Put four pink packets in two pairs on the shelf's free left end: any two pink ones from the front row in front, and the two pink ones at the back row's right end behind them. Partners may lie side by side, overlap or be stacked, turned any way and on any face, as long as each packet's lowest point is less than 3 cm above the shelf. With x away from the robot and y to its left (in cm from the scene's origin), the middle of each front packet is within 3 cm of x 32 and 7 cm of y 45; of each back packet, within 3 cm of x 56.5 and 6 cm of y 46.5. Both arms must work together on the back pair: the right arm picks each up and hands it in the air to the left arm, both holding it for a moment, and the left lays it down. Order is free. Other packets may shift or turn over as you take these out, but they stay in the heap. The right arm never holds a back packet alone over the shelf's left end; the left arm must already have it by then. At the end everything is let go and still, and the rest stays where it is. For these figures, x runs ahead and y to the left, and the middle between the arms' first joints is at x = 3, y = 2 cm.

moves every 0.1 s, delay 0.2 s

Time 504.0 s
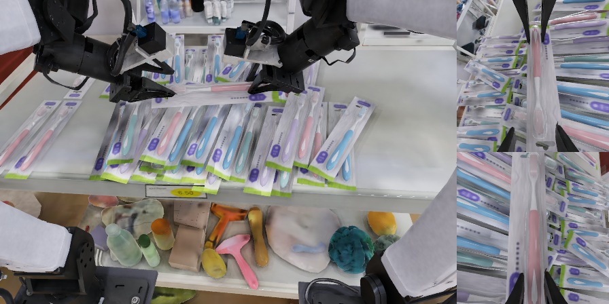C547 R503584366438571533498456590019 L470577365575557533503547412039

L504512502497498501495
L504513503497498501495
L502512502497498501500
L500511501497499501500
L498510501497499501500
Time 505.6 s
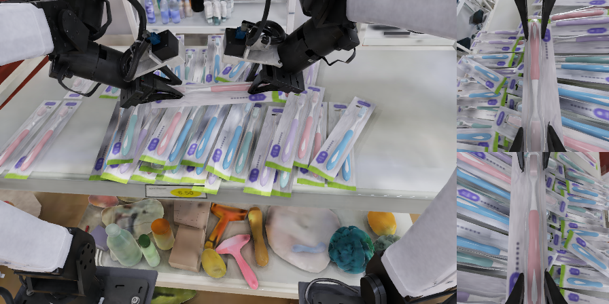C547 R503584366438571533498456590019 L472581366574559533505544410019

L500499500500500500491
L500499500501500500495
L500499500501500500495
L500499500500500500495
L500499500500500500505
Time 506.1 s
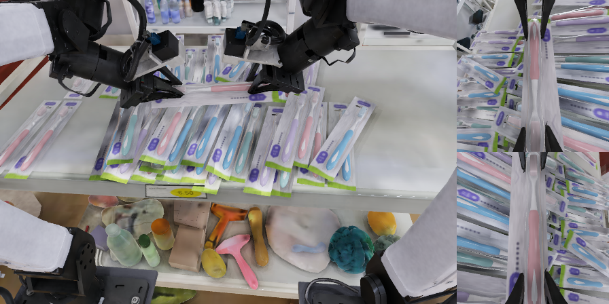C547 R503584366438571533498456590019 L472581366574559533505544410017

hold
hold
R500500500500500500516
R500500500500500500516
R500500500500500500510
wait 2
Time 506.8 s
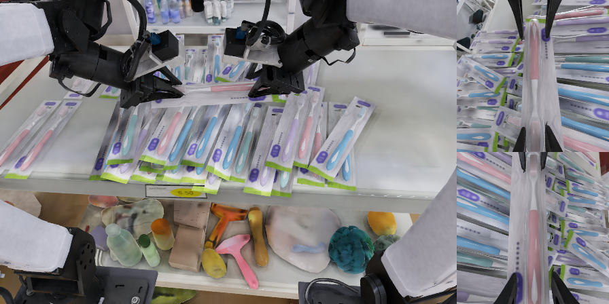C547 R503584366438571533498456590034 L472581366574559533505544410017

hold
R511494497
R521487494500501500500
R529483494500505501506 L487499507499494499500
R537478498501510501505 L474499514497488499500
R538478498500515501509 L463499520495483498500
R539482497499518501507 L457499524494480498500
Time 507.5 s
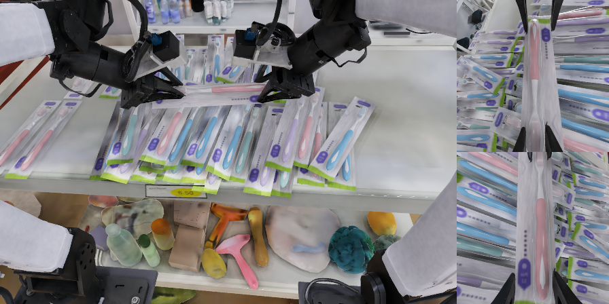C547 R510584364440573532501461592039 L471581366573559534507543410017

R539485500499521502511 L459497524494480498500
R540490498496523502508 L460496523495481498500
R541495495494523502511 L459496522495481498500
R541496495494524502508 L458497522494481498500
R529495496496517502500 L458497522494480497500
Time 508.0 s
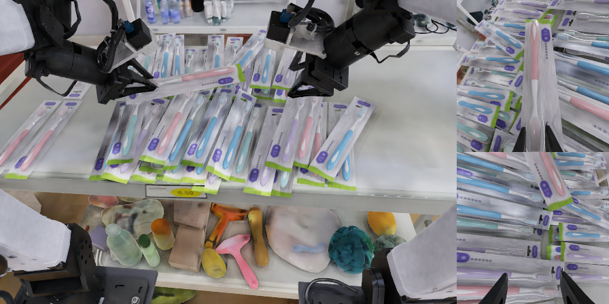C547 R524581363448575541524466591056 L455582375564561547531536412017

R516494497498511501500 L458497522495480497500
R508495497500506501500 L458497522495480496500
R507494498501504500500 L457496524496480496500
R506494497501503500500 L456496524496480496500
R506494498502503500500 L456496523496479496500
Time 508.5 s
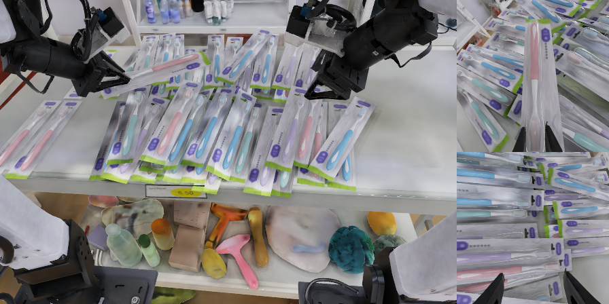C547 R530581362452576544535471589060 L439583383553563557554527420017

R505494498502503500500 L456496523497479496500
R503497499 L455496523497479496500
L455496523496479496500
L454497522496479495500
L454497522497479495500
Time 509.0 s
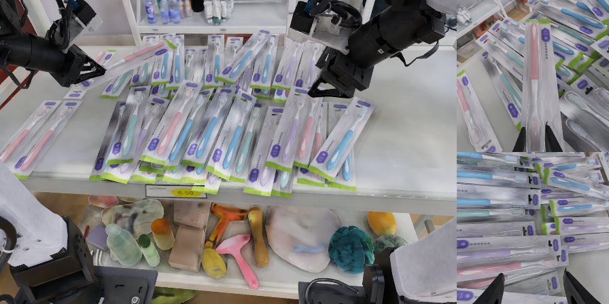C547 R531579362454575547538469587060 L423583392541564565573519435017

L453498522498478495500
L454501522498479495500
L454504521498479495500
L454508520498479495500
L454510519498478495500
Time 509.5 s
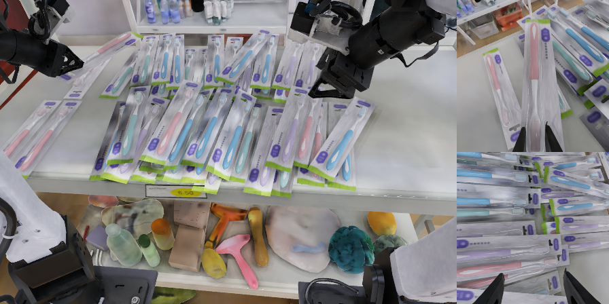C547 R532579362454575547538469587060 L408584401529564571588511454017

L454510519498478494500
L453510519498479494500
L453512518499479494500
L454515517499479495500
L464523512499483496500
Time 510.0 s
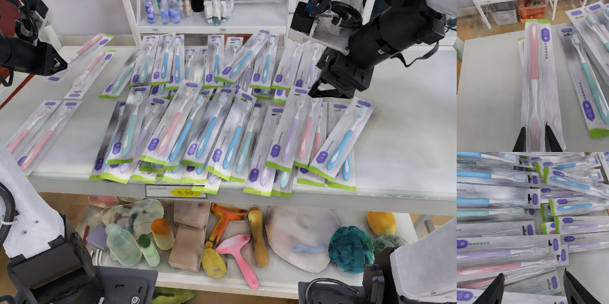C547 R532579362454575547538469587060 L391591409514565575598503479017

L472530508500487498500
L481528503499492499500
L488531496497494498500
L491526494497496498500
L491520494497497499500
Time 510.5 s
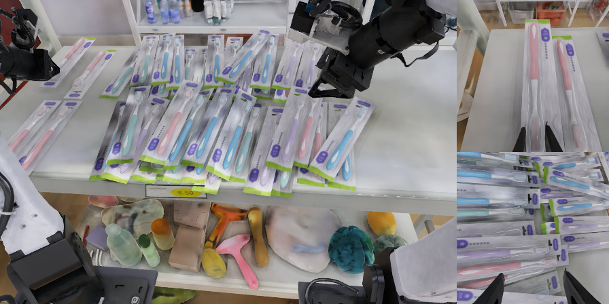C547 R532579362454575547538469587060 L385597414508563577599501489017

L491515494498497500500
L492512495498497500500
L492512495498497500500
L492511495498497500500
L492511495498498500518
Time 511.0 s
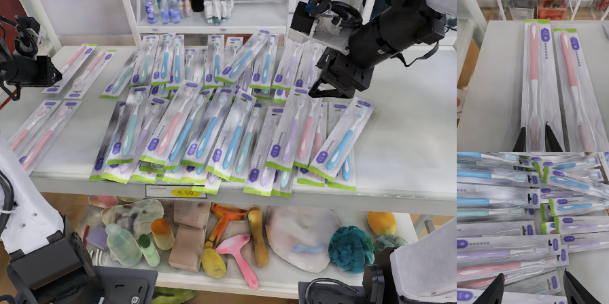C547 R532579362454575547538469587060 L385600413507563577600500490017

L492511495498498500518
L493510496498498500511
L496508497
L498504498
hold
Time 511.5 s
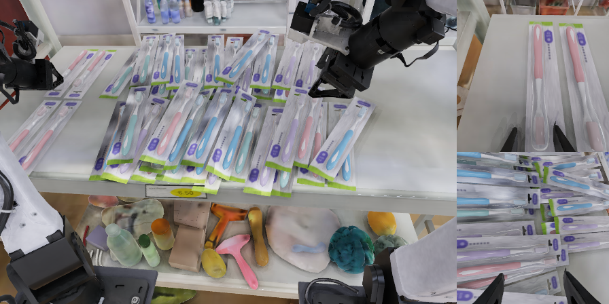C547 R532579362454575547538469587060 L383603412506565576600500492034

L499488498
L500479497
L500471497
L499469500502500502500
L498464498504501503525
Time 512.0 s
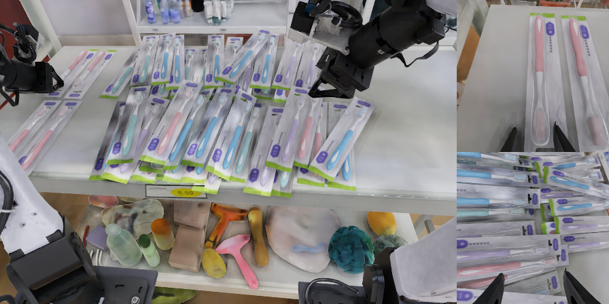C547 R532579362454575547538469587060 L383604411507568573600497493034

L497461497505501504525
L496459496506501504512
L497458498507501505500
L499459498507502505500
L500460498507502504500
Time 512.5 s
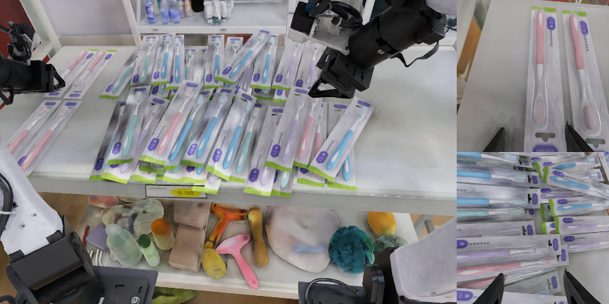C547 R532579362454575547538469587060 L382601408507569572600496495059

L500462497506502504500
L500464497506503504500
L501466499506503504500
L502467502506503504500
L503469503506503503500
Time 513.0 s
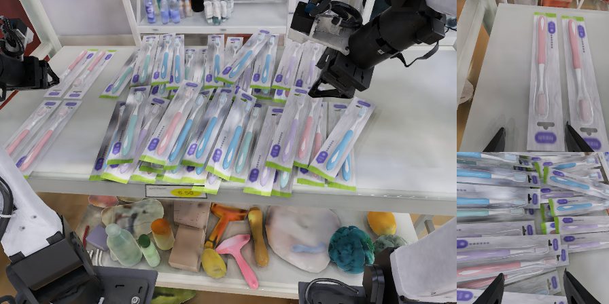C547 R532579362454575547538469587060 L381598406506569572600497495059

L503469503506503503500
L503468504507503503500
L503468504507503503500
L502471504506503503500
L502482502504502502500
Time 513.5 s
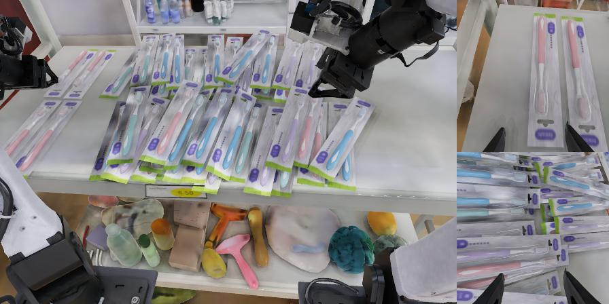C547 R532579362454575547538469587060 L382593406505567574600498494059

L502494501
L502503500
L501504500
L501504500
L501504500
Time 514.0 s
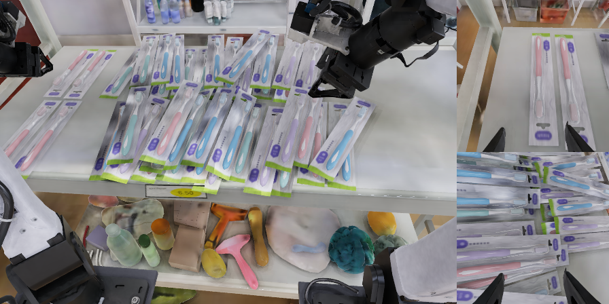C547 R532579362454575547538469587060 L382589406505565576600500493059

L501504500
L501504500
L501504500
L501504500
L501504500
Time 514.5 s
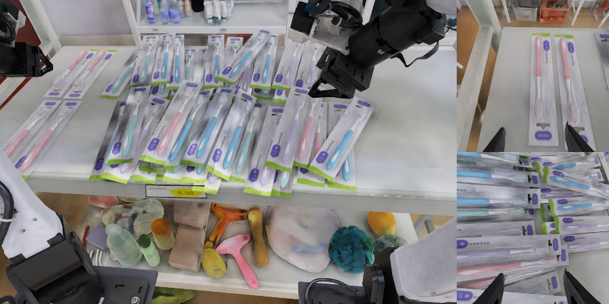C547 R532579362454575547538469587060 L382589406505565576600500493059

L500504500
L500504500
L501504500
L500504500
L500504500
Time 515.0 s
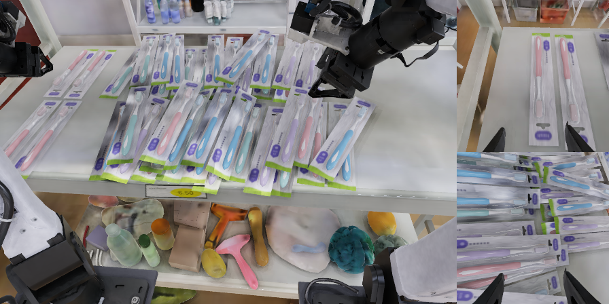C547 R532579362454575547538469587060 L382589406505565576600500493059

L500503500
L500503500
L500503500
L500503500
L500503500
L500503499
done
